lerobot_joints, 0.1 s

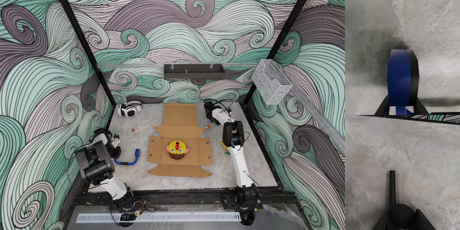R joints 10 155 132 -56 49 80, 556 -335 14, 25 -72 -64, -96 -28 -7, 33. L joints 29 97 57 -48 3 32, 253 435 28, 4 -3 -100, -5 -100 2, 28. Camera -128 62 890, 65 0 -76, -1 -100 -1
{"right_j1.pos": 10.0, "right_j2.pos": 155.1, "right_j3.pos": 132.2, "right_j4.pos": -56.2, "right_j5.pos": 49.2, "right_j6.pos": 80.3, "right_grip.pos": 37, "left_j1.pos": 29.5, "left_j2.pos": 97.4, "left_j3.pos": 56.9, "left_j4.pos": -48.1, "left_j5.pos": 2.6, "left_j6.pos": 31.7, "left_grip.pos": 32}

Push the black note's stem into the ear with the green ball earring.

{"right_j1.pos": 9.7, "right_j2.pos": 155.4, "right_j3.pos": 132.9, "right_j4.pos": -55.2, "right_j5.pos": 48.9, "right_j6.pos": 80.0, "right_grip.pos": 0, "left_j1.pos": 29.7, "left_j2.pos": 96.4, "left_j3.pos": 58.3, "left_j4.pos": -50.2, "left_j5.pos": 2.2, "left_j6.pos": 31.9, "left_grip.pos": 32}
